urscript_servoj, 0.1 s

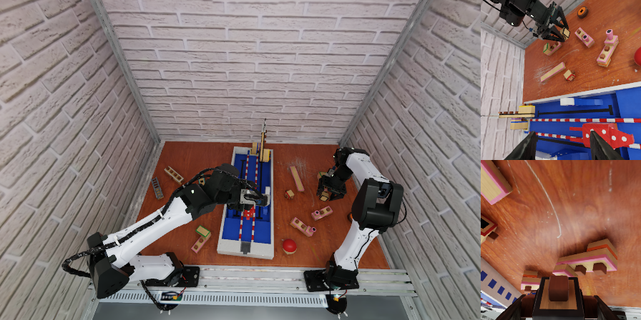R joints -15 111 90 -81 -11 7, 317 -331 102, -18 23 -96, -33 -93 -16, 57. L joints -49 71 67 -31 11 57, 225 -1 279, 37 -73 -57, -78 8 -62, 51. Camera -118 50 890, 63 1 -78, 2 -100 1
servoj([-0.2532, 1.9455, 1.5777, -1.4176, -0.1875, 0.1196]) # right
rq_move(96) # right
servoj([-0.8563, 1.2324, 1.1707, -0.5467, 0.2004, 0.9962]) # left
rq_move(113) # left

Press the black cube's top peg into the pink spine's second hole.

servoj([-0.1235, 1.8154, 1.5185, -1.5538, -0.3910, 0.4586]) # right
rq_move(210) # right
servoj([-1.0490, 1.3283, 1.2225, -0.5396, -0.1138, 1.2279]) # left
rq_move(111) # left
